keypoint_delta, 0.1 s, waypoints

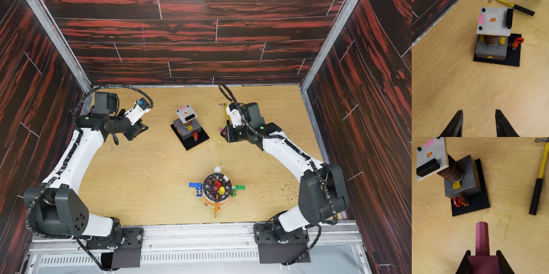R 89 786 474, -51 75 43, 86 38 35, 26. L -229 728 474, 43 75 50, 66 11 -74, 38. Camera 936, 1 86 50, 100 -1 0

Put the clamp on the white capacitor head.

R500484495521507514477488495 L525501523525482494542464513
